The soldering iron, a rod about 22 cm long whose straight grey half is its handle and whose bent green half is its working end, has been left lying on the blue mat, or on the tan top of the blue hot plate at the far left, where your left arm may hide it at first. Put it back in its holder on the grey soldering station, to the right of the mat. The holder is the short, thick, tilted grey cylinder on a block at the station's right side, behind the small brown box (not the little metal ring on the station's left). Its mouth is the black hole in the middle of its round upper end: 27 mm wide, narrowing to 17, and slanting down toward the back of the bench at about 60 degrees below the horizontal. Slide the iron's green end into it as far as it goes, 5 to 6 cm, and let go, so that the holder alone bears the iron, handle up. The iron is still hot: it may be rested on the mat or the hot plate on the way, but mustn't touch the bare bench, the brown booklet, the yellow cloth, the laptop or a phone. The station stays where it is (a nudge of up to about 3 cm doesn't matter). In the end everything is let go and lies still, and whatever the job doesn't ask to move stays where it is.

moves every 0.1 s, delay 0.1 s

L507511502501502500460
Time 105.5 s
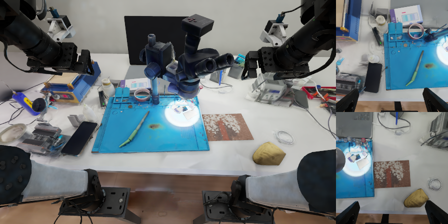C549 R567568340500588547600501499095 L430566344500587550600501497095

L513522505503504499460
L520532506505506499464
L522532509508506499485
L522527512511506499492
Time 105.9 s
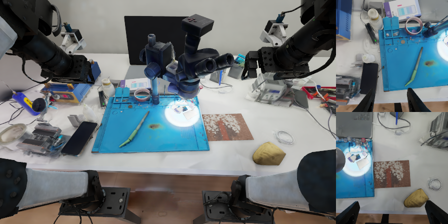C549 R567568340500588547600501499095 L435576344503588548600501492045

L521526515512505498500
L521526516512505498500
L521526516512505497500
L522526515512505497500
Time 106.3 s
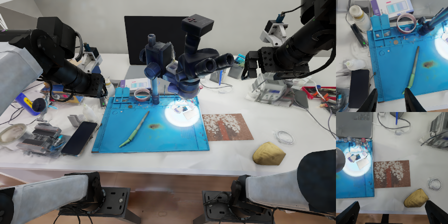C549 R567568340500588547600501499095 L442588345508585552599500484041

L522526515513505497500
L523525514513505497500
L523525514513505497500
L523525514513505497500
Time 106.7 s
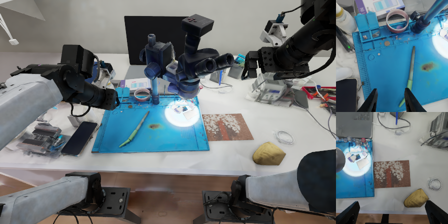C549 R567568340500588547600501499095 L449601346514582556597500477041

L522524513513505497500
L522524512513505497500
L522524512514505496500
L522523511514505496500
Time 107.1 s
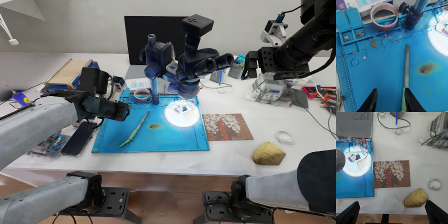C549 R567568340500588547600501499095 L456614346520578559595499469041

L515510512512503497500
L514506512512502497500
L513505511511502497500
L513513506509502497500
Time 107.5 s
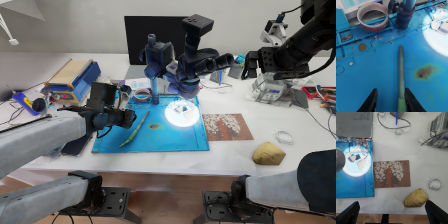C549 R567568340500588547600501499095 L461621347525573564593500464041

L511513504507502498500
L510508505507501498500
L508503506507501497500
L507502505506500497500
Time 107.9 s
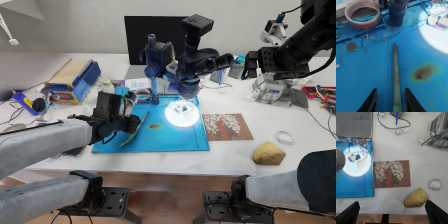C549 R567568340500588547600501499095 L465626347527570566592501461041

L506503504505500498500
L507504502504501498500
L506505501504501498500
L504504501504500498500
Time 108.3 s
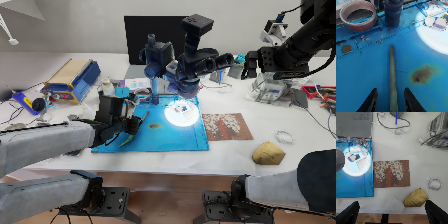C549 R567568340500588547600501499095 L466628347529568567592501460041

L503501501503500498500
L502498503503500499500
L502498503
L501499502
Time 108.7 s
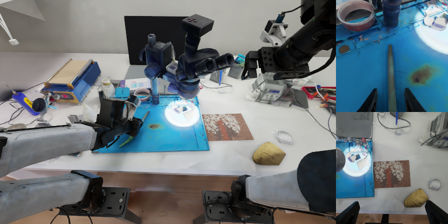C549 R567568340500588547600501499095 L467629347530567568591501459041

hold
hold
hold
hold
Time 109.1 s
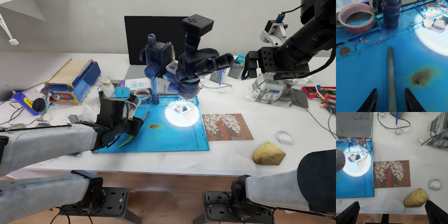C549 R567568340500588547600501499095 L467629348530565569591501459041

hold
hold
L500506497500498499494
L500511496500496500494
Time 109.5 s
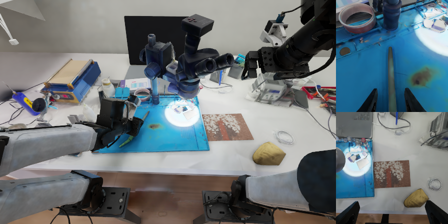C549 R567568340500588547600501499095 L467629348530565570591501459040

L499515496499496500500
L498513500500496500500
L498508504502497499500
L499506504503498499500
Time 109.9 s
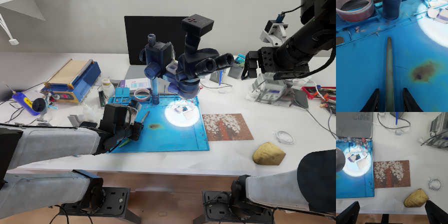C549 R567568340500588547600501499095 L467635345528567569592501462035

L500503504503499499500
L501503504503500499493
L501504503502500499493
L500507502
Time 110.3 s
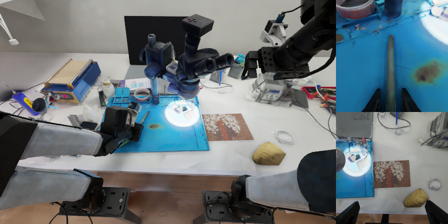C549 R567568340500588547600501499095 L467637346527565571593501463031

L500507500
L499507498498500501494
L498507496497500501494
L499507495497500501500
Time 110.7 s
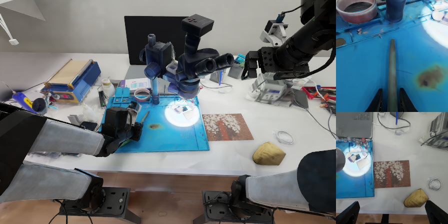C549 R567568340500588547600501499095 L467637348527563573593502464025

L500507495496501500500
L500507495496501500500
L500507495496501500500
L500507495496501500500
L500507495497501500500
L500507495497501500500
L500507495497501500500
L500507495496501500500
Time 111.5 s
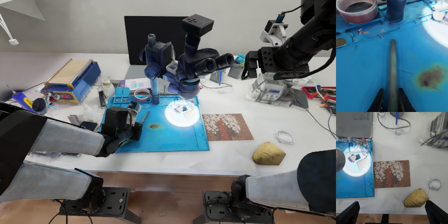C549 R567568340500588547600501499095 L467637348527563573593502464023

L500507495496501500500
L501507495496501500500
L501507495496501500500
L501507495496501500477
L500507495496501500477
L501507494496502500489
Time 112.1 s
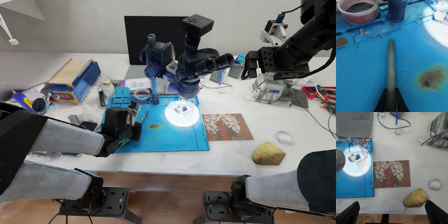C549 R567568340500588547600501499095 L467637348526563574594502465012

L501507494496502500489
L501507494496502500489
L502498494496502500490
L502489494496502500490
L502478495497502500490
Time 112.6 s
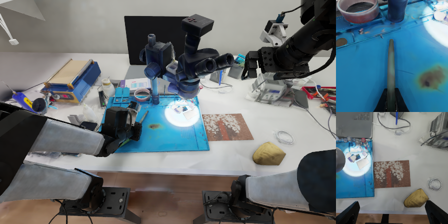C549 R567568340500588547600501499095 L467636347527564572593502464012

L501469499
L500471505
L500475509504498500490
L499482510505498500490
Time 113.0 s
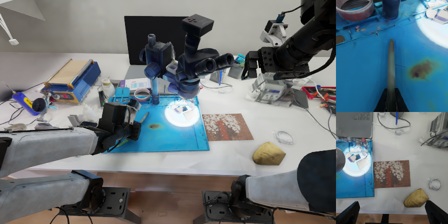C549 R567568340500588547600501499095 L467633344528569567592499462012

L499483511507498500490
L500478515509498499490
L501477517510498499490
L501477516510498499490
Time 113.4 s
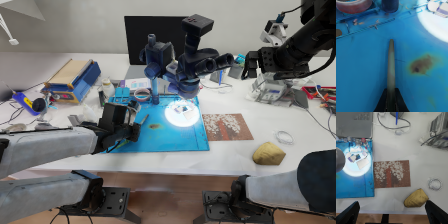C549 R567568340500588547600501499095 L467634343528571565592499462012

L500482514508498499490
L500488509506499500490
L499494506503499500490
L499497503
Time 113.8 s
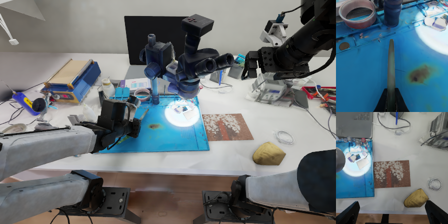C549 R567568340500588547600501499095 L467629346528566569593500462012

L499498502
L500500500
hold
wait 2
R499499495503496499460 L504493500498502498490
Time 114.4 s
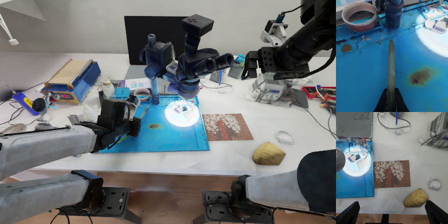C549 R567568340500588547600501499095 L467628347528565570593501463012

R497498491507493498460 L508485501496504495490
R494497484512488497468 L513483499492507492490
R491493479517483496489 L515488494488509490490
R487491480521480495494 L516499487484511489490
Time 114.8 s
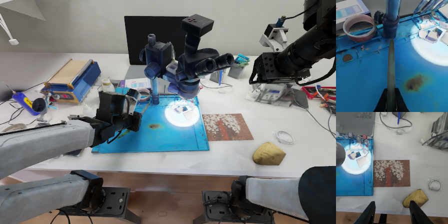C549 R567569336499586551600499505047 L470622349533564570592497460012

R484491484522478494500 L517507481481512489490
R481495489521476493500 L518511480479513489490
R480498493521476493500 L518511479479514488490
R479502495521475493500 L518510480479513487490
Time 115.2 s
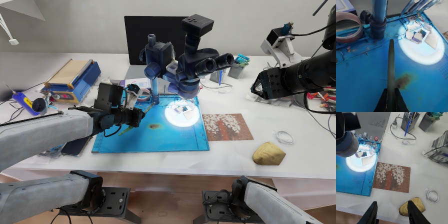C549 R563569328493576565597491521044 L474620348545568558587483453012

R477504497521475493500 L519509478480514487490
R476506500521475493500 L520508478480514487490
R475507502521474492500 L519506478481514487490
R475510503521474492500 L518505478481514486490
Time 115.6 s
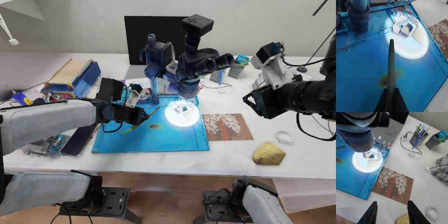C549 R557573325483564575590479539044 L478620346558570542579466449012

R476511505521474492500 L518505477481514486490
R476513506521474492500 L518505476481514486490
R476513507521474492500 L518504476481513486490
R476513508521474491500 L518502476480513485490
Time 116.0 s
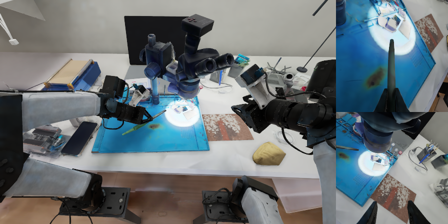C549 R550580325469555578577467554044 L483621343568568526569451446012

R476514508521474491500 L518501476480513485490
R476514509521474491500 L518499476480513484490
R474515508521473491500 L518498475480512484490
R474515508522473491500 L519497476480512484490
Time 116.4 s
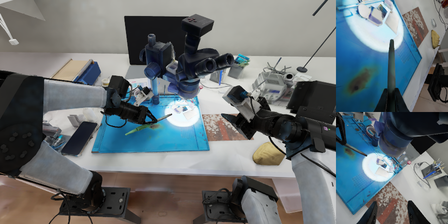C549 R545589327456547577561453564044 L488622340577563509557437447012

R475517507522473492500 L519496476480512484490
R475519507521473492500 L521494476479512483490
R475519506520473492500 L521493475479512483490
R474519505521473492500 L523492475479512483490
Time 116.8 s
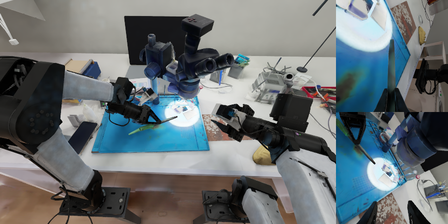C549 R539598329441540570541439568044 L492622339584554494545425451012

R475519503522474492500 L522490476479511484490
R473521502522474492500 L519490478480509485490
R473520501521474492500 L516490479481507487490
R480510501518480495500 L510491481484505490490
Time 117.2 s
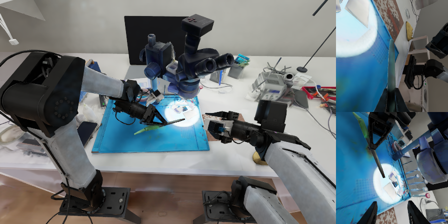C549 R531608331428537559519428567044 L498621336588544479532416456012

R482507501516483496500 L506493483487503492490
R482506499515485497500 L503494485489502494490
R480509498513485497500 L502495486489501495490
R484509497509488498500 L502496487489501496490
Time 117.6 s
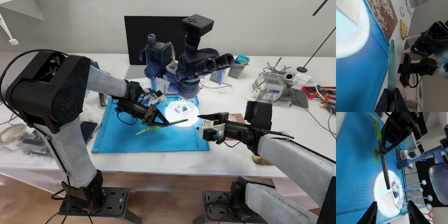C549 R526612332422535551504420560044 L500620335588539475527413458012

R486506498508490499500 L502496487489501496490
R487503498506492499500 L502497489490500497490
R488504497505493500500 L501497492493500498490
R489505497503494500500 L500498495496500498490
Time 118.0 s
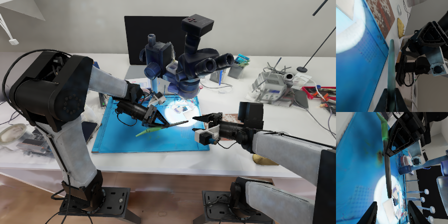C549 R523615333418534547496416555044 L500619333589535472524410463012

R490506498502495500500 L500500497497500499490
R490507498501495499500 L499501498
R492505498501496499500 L499502499
R495504498
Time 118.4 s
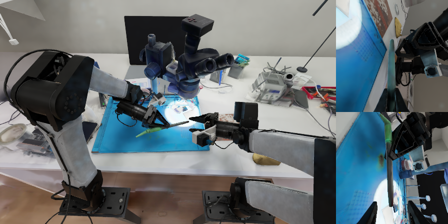C549 R520616333416534543493416553044 L500618332590533471523409467012

R497502498
R498501498
R498502498
R498502497
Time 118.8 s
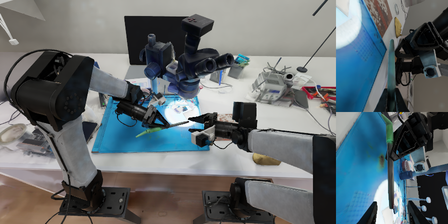C549 R519616333416534543492415552044 L500618332590533471523409467012

R499502498
R499502498
R499502498
R499501498
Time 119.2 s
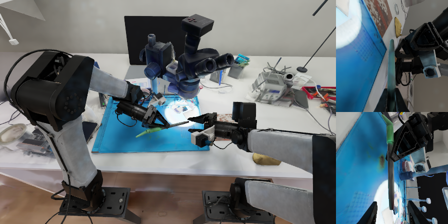C549 R519617333416534542492415552044 L500618332590533471523409467012

R500501498
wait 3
R492504503
R486506506
R482508509
R490503511
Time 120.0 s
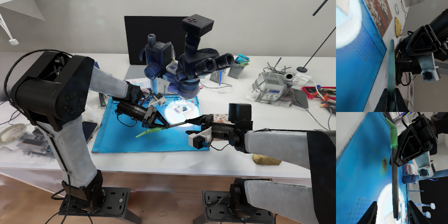C549 R516619332415535539490416553044 L500619332590533471523409466012

R493499513502504500500
R494498512502504500500
R492500510501503500500
R493501510
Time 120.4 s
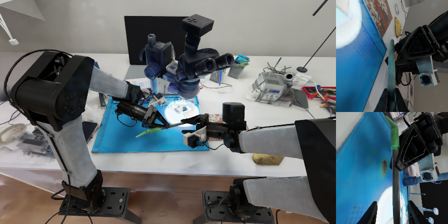C549 R512620334415535540490416553044 L500619332590533471523409466012

R494501509
R494500509
R494500509
R495499509
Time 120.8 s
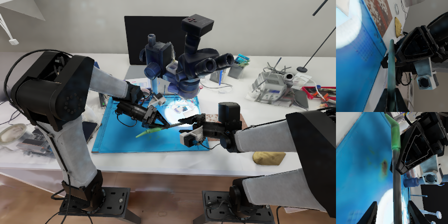C549 R510621335415535540490416553044 L500619332590533471523409466012

R497498508501502501460
R499497507501502501460
R500496506501502501477
R501499504499502500489 L501498501
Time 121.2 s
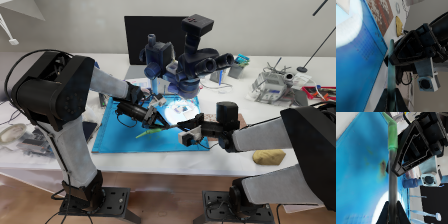C549 R509621336415535541490415552011 L500619331589534471524409466012

R501499504499502500489 L501498501
R501499504499502500489 L501498501
R500499504 L501498501
R500499504 L501498501
R501499504 L501498501
R500499503 L501498501
R500499503 L500498501
R500499503 L500498501
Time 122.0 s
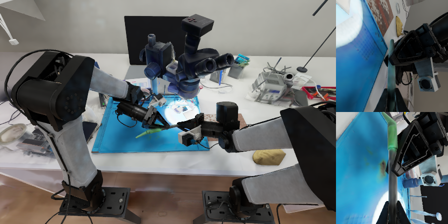C549 R509621336416535541491415553011 L500619331589534471524409467012

R500499503 L501498501
R500499502 L501498500
R501499502 L501498501
R501499502 L500498501
R501499502
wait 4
L500499500500500500525
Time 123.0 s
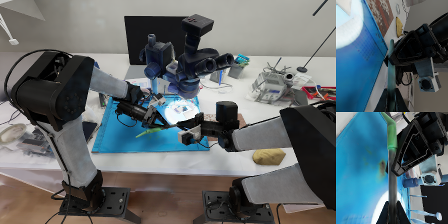C549 R509621337416535541491416553011 L500619332590534471524409466012

L500499499500500500525
L500499499500500500520
R498500495501497501490
R498500494501497501490 L499502499
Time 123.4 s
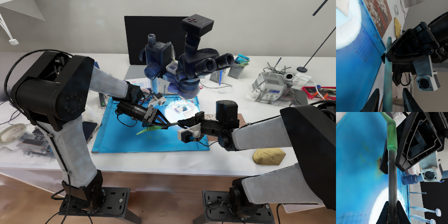C549 R509621339418536544492416554011 L500618332590532471522408467036

R497500494501496501490 L499502499
R497500494502496501490 L486497503
R498500494502497501490 L472492507
R499500495 L474493507
R513501495501503498490 L468495505498501503500
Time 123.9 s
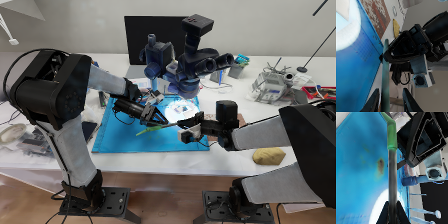C549 R509621338416535542492416553011 L497615335591532473521409464036

R526500496501507496490 L466497499495503504500
R526499497501508496490 L471498497495503504500
R531500497500510494490 L476499496496503503500
R536504496497512493490 L483500491495504503500
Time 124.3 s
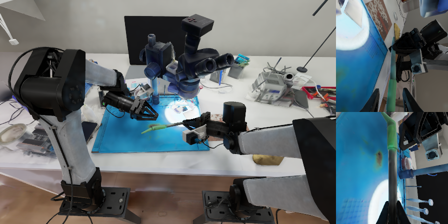C549 R515619338420535549493414550011 L488612339591532475522410463036

R543505497496515492490 L485501493495504503500
R544504497496516492490 L488503494495503503500
R544505497495517492490 L491505494495502503500
R542505498495516492490 L495506493495502503500
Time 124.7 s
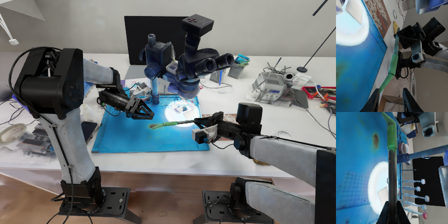C549 R528617338430537561496413548011 L485611338591533474521410462036

R542501499495517492490 L496506494495502503500
R543496501496517492490 L496506495495501502500
R543490504497517492490 L496506495494501502500
R544485505498517492490 L497506496495501502500
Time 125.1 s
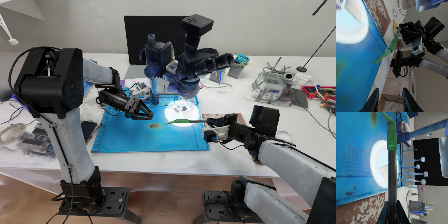C549 R541616338444542571499414550011 L484611338590533473522410463036

R543484504497517492490 L497504497496501502500
R544482503497518492490 L498501498
R543479502497517492490
R542476502497517493490
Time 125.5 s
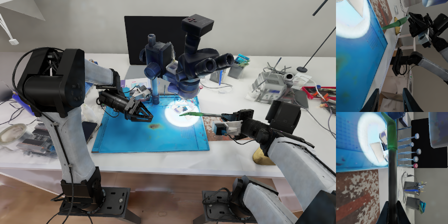C549 R554611340460545580501413550011 L484613336589533470523409467036

R541475502497517494490
R531481501497514495490
R529478501497513496490
R530474501497514496490
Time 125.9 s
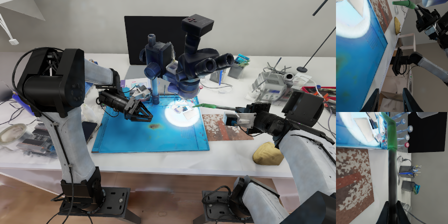C549 R565603341474547584504413550011 L484612337589534470523409467036

R535466503498516496490
R529473503498514497490
R527475502497514499490
R528475502496515500490
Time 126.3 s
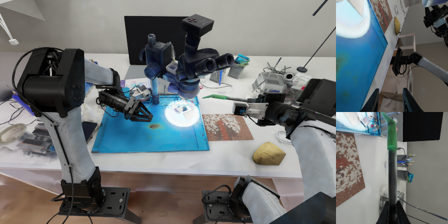C549 R573594343485547587505412548011 L484612337589534470523409467036

R533466503497517499490
R527471503498515499490
R527471502498515499490
R528472502497516500490
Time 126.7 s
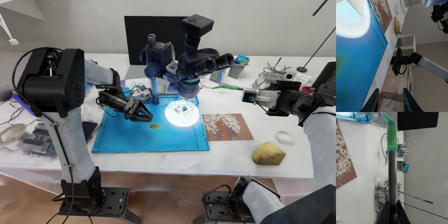C549 R580584345496547588508412548011 L484612337589534470523409467036

R532465504498517500490
R527470502499515499490
R527471502498516499490
R528471503497517500490
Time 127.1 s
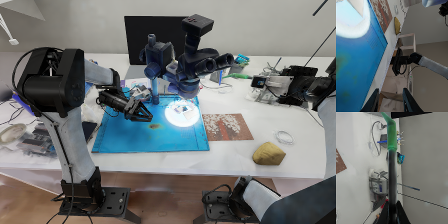C549 R587575348506547588512412546011 L484612337589534470523409467036

R532465506498518500490
R527471503499515499490
R527472503499516499490
R528472505498517499490
